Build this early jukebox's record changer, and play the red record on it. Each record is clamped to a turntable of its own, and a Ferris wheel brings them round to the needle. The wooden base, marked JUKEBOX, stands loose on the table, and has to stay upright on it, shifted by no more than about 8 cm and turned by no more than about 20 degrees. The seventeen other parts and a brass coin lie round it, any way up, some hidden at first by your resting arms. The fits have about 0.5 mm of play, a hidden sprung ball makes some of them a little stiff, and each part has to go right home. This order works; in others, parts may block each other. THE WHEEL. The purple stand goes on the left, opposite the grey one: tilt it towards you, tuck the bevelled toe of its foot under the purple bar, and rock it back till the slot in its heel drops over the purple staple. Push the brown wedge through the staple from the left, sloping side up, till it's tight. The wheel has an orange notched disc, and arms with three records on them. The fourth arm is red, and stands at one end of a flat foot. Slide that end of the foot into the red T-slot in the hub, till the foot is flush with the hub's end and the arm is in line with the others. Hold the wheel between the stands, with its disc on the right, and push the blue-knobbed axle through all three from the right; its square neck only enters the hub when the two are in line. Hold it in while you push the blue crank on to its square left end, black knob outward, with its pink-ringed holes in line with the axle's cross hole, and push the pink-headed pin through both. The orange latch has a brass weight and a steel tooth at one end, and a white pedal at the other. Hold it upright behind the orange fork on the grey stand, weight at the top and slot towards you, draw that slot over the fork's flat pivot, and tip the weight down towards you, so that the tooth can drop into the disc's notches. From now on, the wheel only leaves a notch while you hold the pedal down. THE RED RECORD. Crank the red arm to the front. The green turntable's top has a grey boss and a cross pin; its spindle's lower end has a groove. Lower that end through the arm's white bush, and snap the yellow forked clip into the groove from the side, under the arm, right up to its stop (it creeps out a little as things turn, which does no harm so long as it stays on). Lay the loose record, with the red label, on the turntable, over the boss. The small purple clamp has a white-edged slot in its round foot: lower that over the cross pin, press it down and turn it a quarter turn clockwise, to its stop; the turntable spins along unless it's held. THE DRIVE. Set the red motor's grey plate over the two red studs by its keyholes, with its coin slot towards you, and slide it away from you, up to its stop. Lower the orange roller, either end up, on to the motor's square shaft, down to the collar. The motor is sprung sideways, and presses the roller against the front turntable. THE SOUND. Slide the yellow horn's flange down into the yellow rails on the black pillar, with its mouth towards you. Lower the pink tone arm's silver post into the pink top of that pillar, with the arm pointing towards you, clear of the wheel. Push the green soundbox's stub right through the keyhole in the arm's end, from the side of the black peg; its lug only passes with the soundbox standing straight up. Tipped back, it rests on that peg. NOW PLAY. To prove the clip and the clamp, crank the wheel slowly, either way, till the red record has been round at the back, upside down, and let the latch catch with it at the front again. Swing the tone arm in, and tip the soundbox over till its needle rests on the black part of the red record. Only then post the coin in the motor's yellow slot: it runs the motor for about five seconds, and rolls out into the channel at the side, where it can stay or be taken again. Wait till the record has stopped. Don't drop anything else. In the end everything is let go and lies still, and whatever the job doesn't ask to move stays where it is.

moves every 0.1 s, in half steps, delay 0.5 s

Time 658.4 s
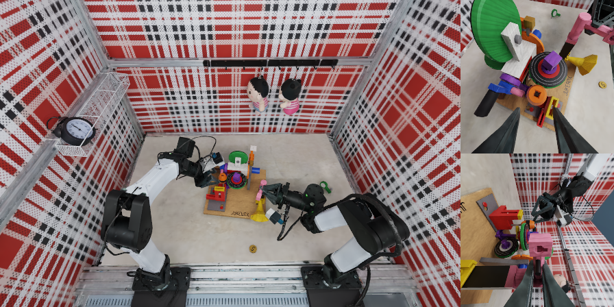C551 R531679349408499539502400501014 L486683364568570519526501404052

R499506502
R499506502
R499506502
R499504502
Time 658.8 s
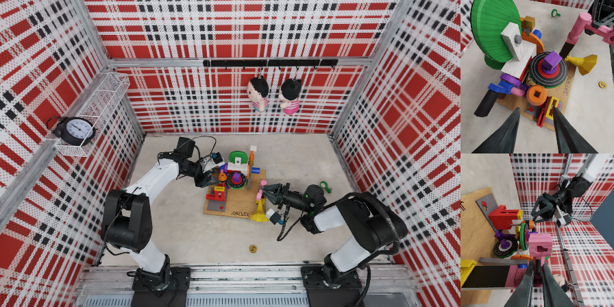C551 R531679349408498539502400500014 L486683364568570519526501404052

R500502500
R500500500500500500514
R500500500500500500514
R500502500500500500512
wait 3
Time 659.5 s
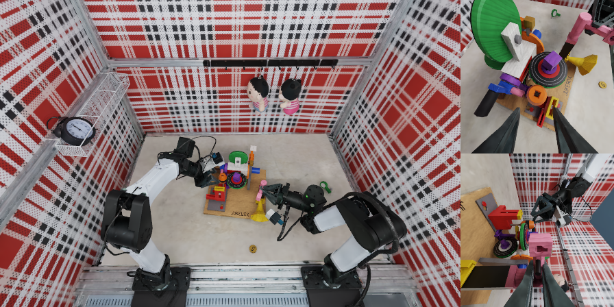C551 R531679349408498539502400500014 L486683364568570519526501404052

hold
hold
hold
hold
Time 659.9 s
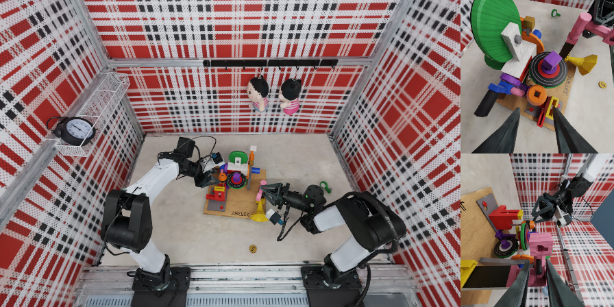C551 R531679349408498539502400501026 L486683364568570519526501404052

R517498496
R533500491500502500500
R553498489491506498500
R564492488486510499500
R562492494474516497500
R557504500461520497500
R553516508451524496508
R555530512443528497508
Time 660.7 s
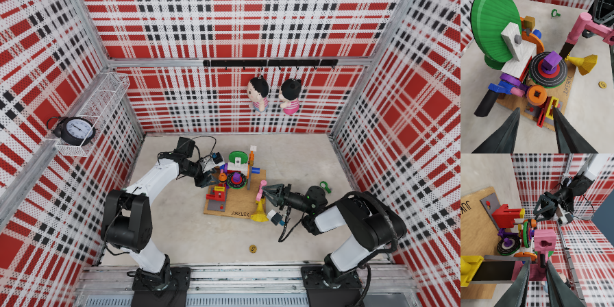C551 R534680349409499541502400502026 L486683364568570519526501404052

R557532516439530496500
R559528520439532496500
R562520522441532496500
R561520517441532496500
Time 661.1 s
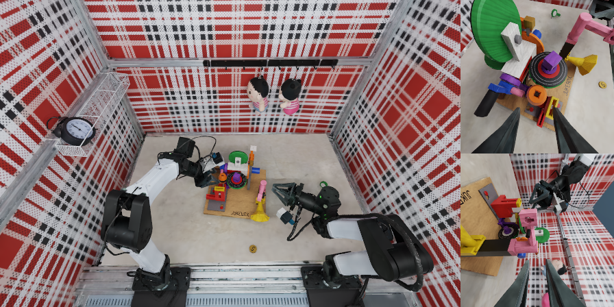C551 R544676348413502549502400507028 L486683364568570519526501404052

R562524512441532496500
R560520508443532497500
R562516507444534495500
R560512506446534497500
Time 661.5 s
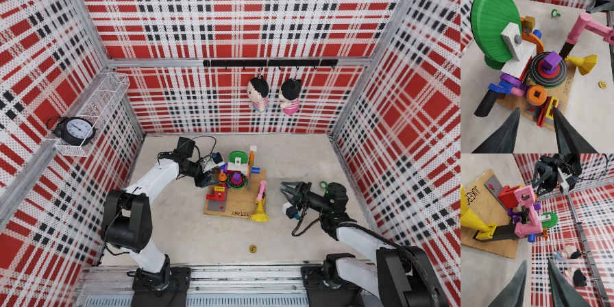C551 R554677351423518561503405532033 L486683364568570519526501404052

R561510504446534497500
R561512501446534497500
R561514501446534497500
R561514498446534497500
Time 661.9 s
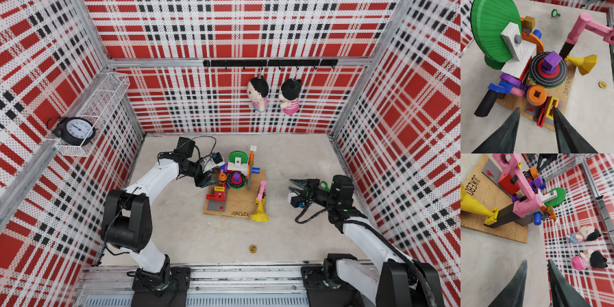C551 R563679354433534566508415552033 L486683364568570519526501404052

R562510497447534498500
R562508497449534496500
R561506496449534496500
R559506494449534496500
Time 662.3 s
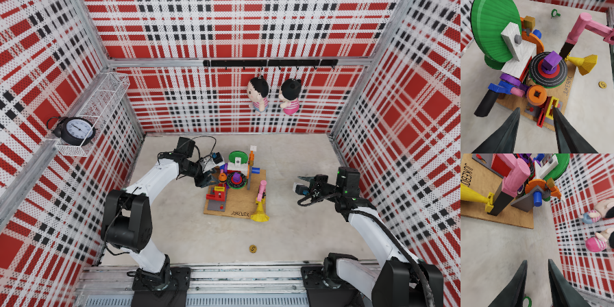C551 R572680357445551566516429568033 L486683364568570519526501404052

R560510493447534498500
R563514493447534498500
R566530495449534499500
R568544496449534499500
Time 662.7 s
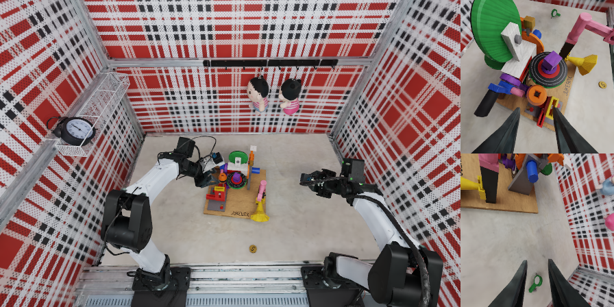C551 R582681359457567561527446579033 L486683364568570519526501404052

R568554499450534501500
R566554502450532501500
R548532498466524500500
R547528500466524500500
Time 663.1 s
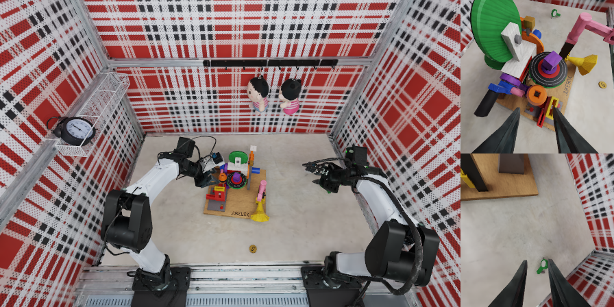C551 R591683362468581549540464584033 L486683364568570519526501404052

R550530499464526499500
R543524502469520500500
R544532500467522502500
R539526493467520502500
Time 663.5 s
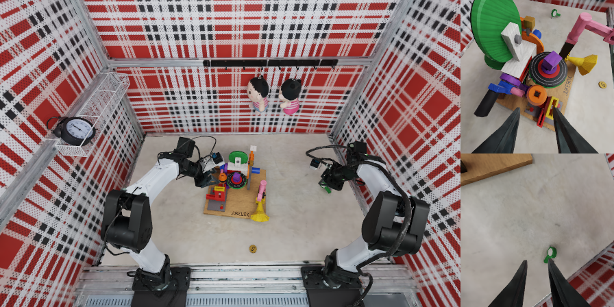C551 R602693365475591533554484583033 L486683364568570519526501404052

R541524497467520502500
R528516492476516501500
R520512485477514502500
R518506484479512503500
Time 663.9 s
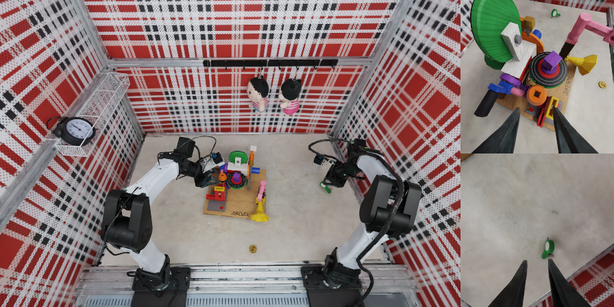C551 R609699368480595523563495578033 L486683364568570519526501404052

R520508491479512503500
R519510490480510502500
R513508485482508503500
R510504485483508504500
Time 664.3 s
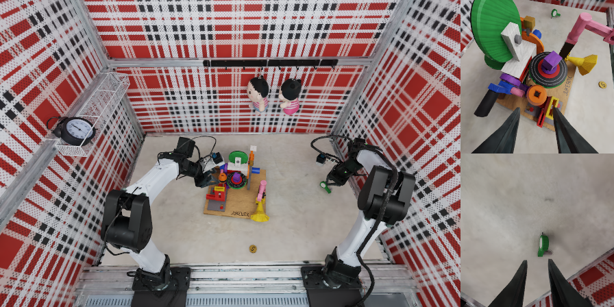C551 R615704370482597513569503572033 L486683364568570519526501404052

R511502486483508504500
R513502487483508504500
R510500485485506503500
R504496483486504504500
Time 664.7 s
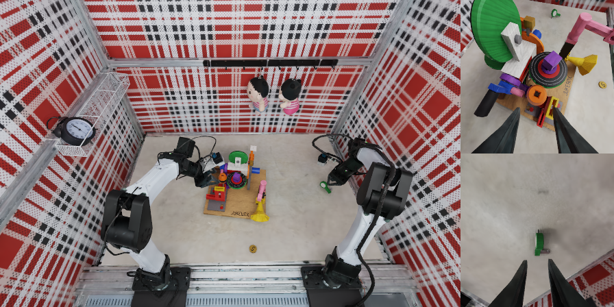C551 R618707371483598508573507568033 L486683364568570519526501404052

R500494482489502504500
R498492483491502505500
R498492483492502504500
R498492483492502504500
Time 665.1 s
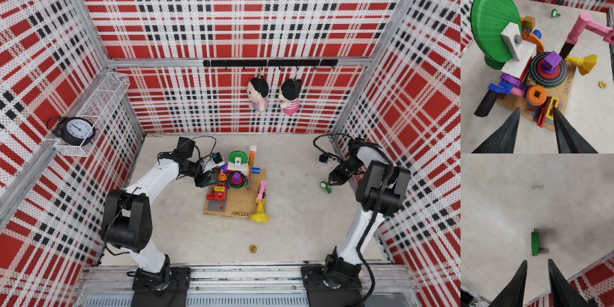C551 R620709372483598505575510565033 L486683364568570519526501404052

R499494486492502504500
R499496489495500503500
R498500493
R497500495
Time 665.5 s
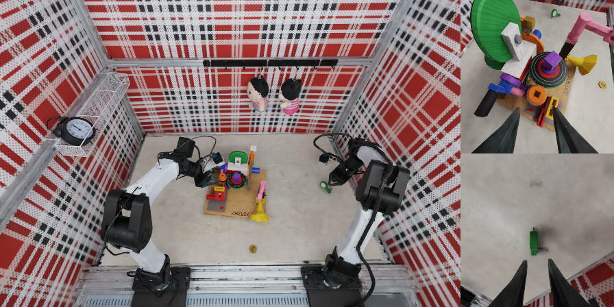C551 R621709371483599503576511564033 L486683364568570519526501404052

hold
hold
hold
hold
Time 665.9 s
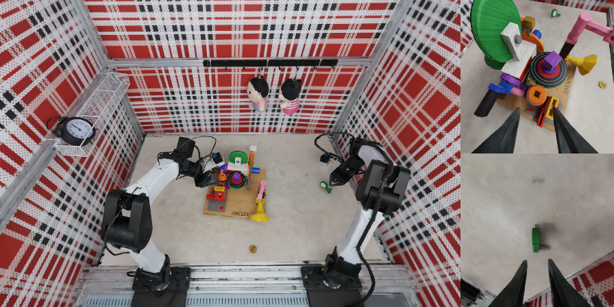C551 R621708370482598500576514563033 L486683364568570519526501404052

R492520501
R487536503
R485544503
R486546504
R486540507
R486534507
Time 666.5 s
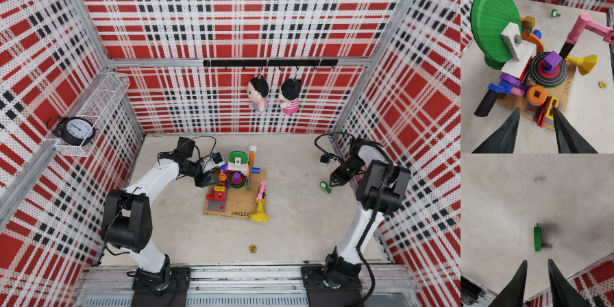C551 R621708369482598499576515563033 L486683364568570519526501404052

R486528507
R488526505
R488526505
R487528503
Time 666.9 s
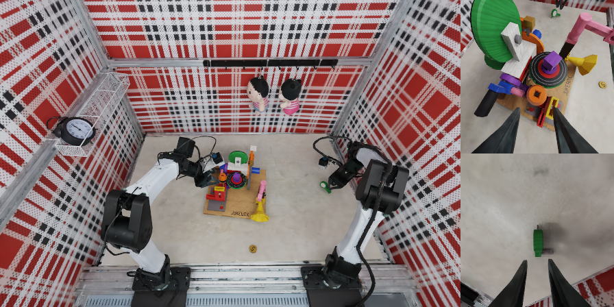C551 R620713368481598499576515563033 L486683364568570519526501404052

R487528503
R489522501
R489516501
R490510502
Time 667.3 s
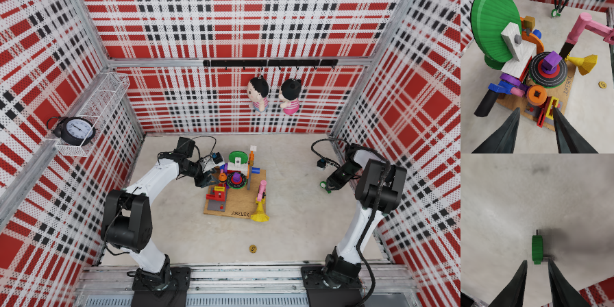C551 R620717369482598500576514563033 L486683364568570519526501404052

R489510501
R489508501
R489508501
R490508500
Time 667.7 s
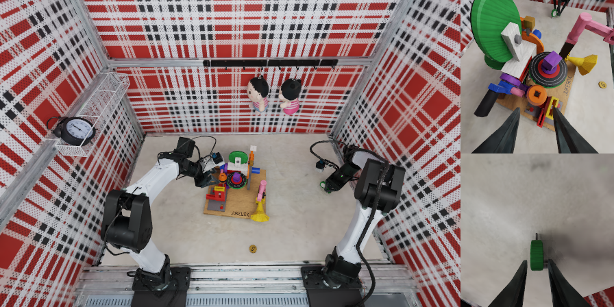C551 R619719369482598500576514563033 L486683364568570519526501404052

R493506499
R497504500
hold
hold
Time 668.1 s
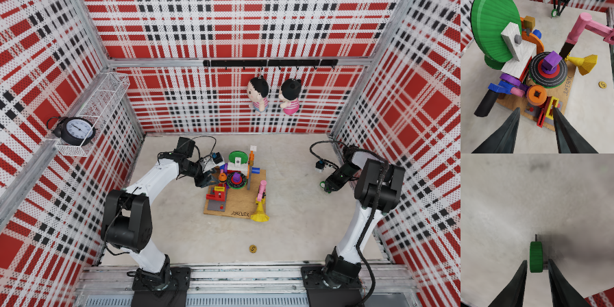C551 R619720369482598500576514563033 L486683364568570519526501404052

hold
R500498500502498501466
R500498500502498501466
R500498500500498500486
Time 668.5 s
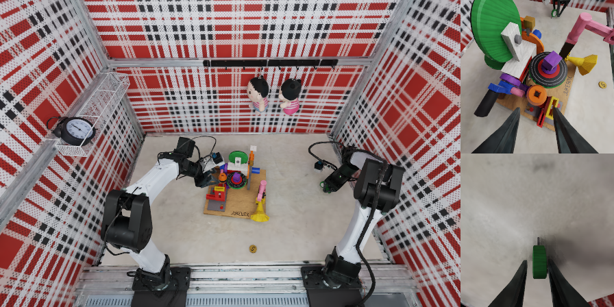C551 R618721369482598500576514563033 L486683364568570519526501404052

R501498498500500500489
R501498498500500500489
R501498498500500500489
hold
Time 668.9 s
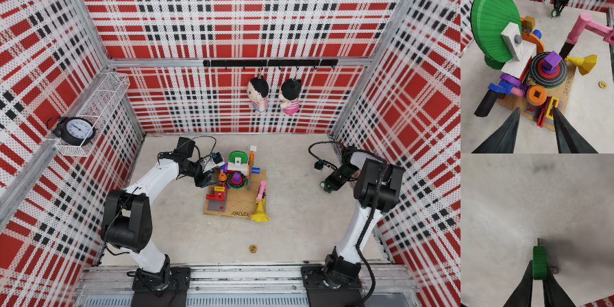C551 R618721369481598500576515563012 L486683364568570519526501404052

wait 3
R500494500 L496488499508500496500
R500490500 L491476498517500496500
R500482500 L482454493532502490500
R500476500 L476430491544504484500
R499466502 L491426482551512482500
R499458504503496500490 L512434476552522481500
R490452500507490501490 L539458465547534481500
R481446495510486503490 L553474458542542483500
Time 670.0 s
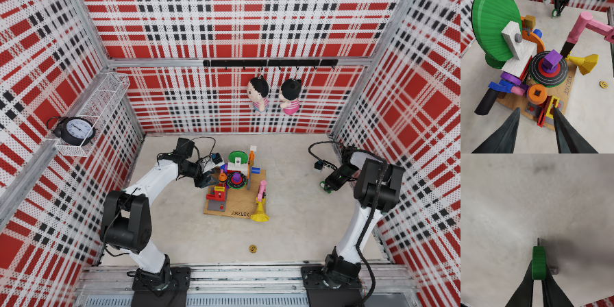C551 R618721369481598500576515563012 L485683364569570521527502404052

R459442477513476506490 L561480454541546485500
R441442462514466509490 L565478450542548483500
R427444453514460511490 L562476450542546483500
R424448453514456511490 L556474451542544483500
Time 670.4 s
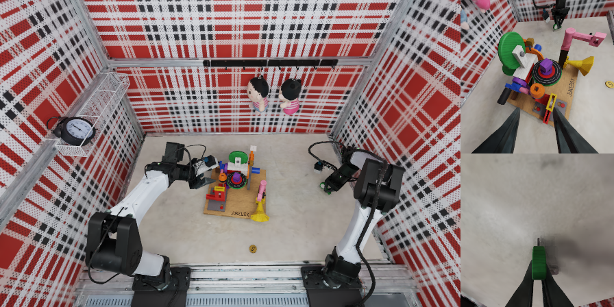C551 R617720367480598497576518563012 L483674361574559532525521405052

R441456464512464510490 L546476460537536486500
R441458462512464510490 L543476460536536485500
R438458459514464511490 L544480459536536485500
R442462460512466510490 L540482461531532487500
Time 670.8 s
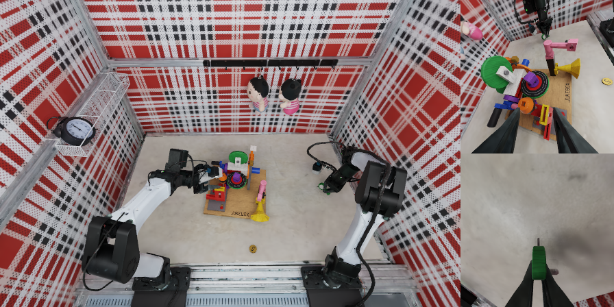C551 R612715363477597498568518571012 L490675354583550525508534406052

R438456459513464513490 L543484458531534487500
R436456458513462513490 L544484456531536487500
R442462457511468512490 L539486459529532487500
R436460452511466512490 L541490456527534489500
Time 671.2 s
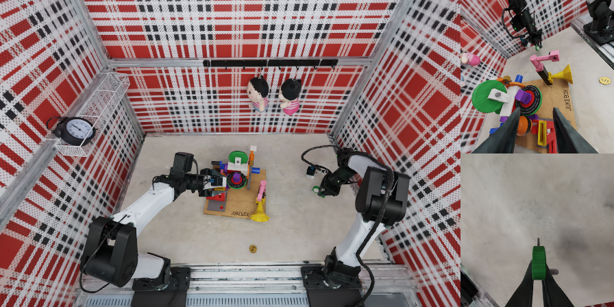C551 R602710357472596497552518583012 L497673349589542517494547412052

R434460451510464513490 L543496455527534489500
R440464456508468512490 L539498459525532489500
R439462452510466513490 L539500459525534489500
R437462448510464513490 L538502457526534488500
